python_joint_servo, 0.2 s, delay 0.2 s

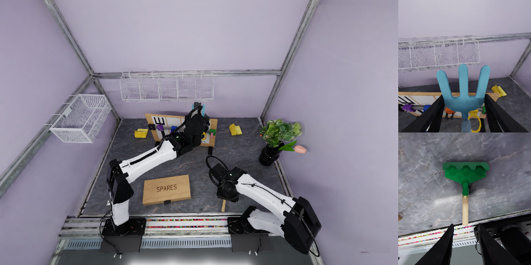R joints 42 65 41 -66 0 56, 118 -199 67, -1 0 -100, -27 -96 0, 40. L joints -53 111 107 -9 -48 -8, 429 -63 352, 98 -9 -18, -9 -99 -4, 65. Camera -120 -66 886, 63 0 -77, -1 -100 -1
right.servo_j([0.726, 1.141, 0.715, -1.151, 0.003, 0.985])
right.gripper.move(0.040)
left.servo_j([-0.930, 1.945, 1.862, -0.158, -0.832, -0.136])
left.gripper.move(0.065)

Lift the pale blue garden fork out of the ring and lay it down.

left.servo_j([-0.919, 1.759, 1.861, -0.665, -0.732, -0.344])
left.gripper.move(0.058)
